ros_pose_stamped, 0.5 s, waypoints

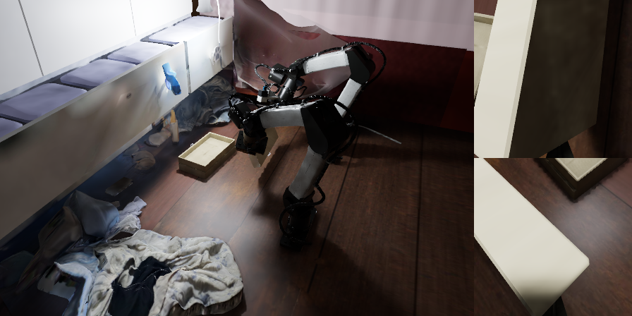R 251 -183 129, 30 54 -79, 73 -66 -18, 0. L 244 65 123, 23 -54 -81, -97 -18 -15, 0. Camera -162 1102 851, 34 -76 -56, -91 -40 0
right_pose: {position: {x: 0.2513, y: -0.1826, z: 0.1291}, orientation: {x: -0.875, y: -0.357, z: -0.253, w: 0.205}}
right_gripper: {position: 0.0000}
left_pose: {position: {x: 0.2436, y: 0.0650, z: 0.1229}, orientation: {x: 0.718, y: -0.625, z: 0.276, w: 0.133}}
left_gripper: {position: 0.0000}

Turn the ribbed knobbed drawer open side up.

right_pose: {position: {x: 0.2633, y: -0.1729, z: 0.1523}, orientation: {x: -0.757, y: -0.467, z: -0.443, w: 0.115}}
left_pose: {position: {x: 0.2582, y: 0.0571, z: 0.1406}, orientation: {x: 0.586, y: -0.691, z: 0.422, w: -0.007}}
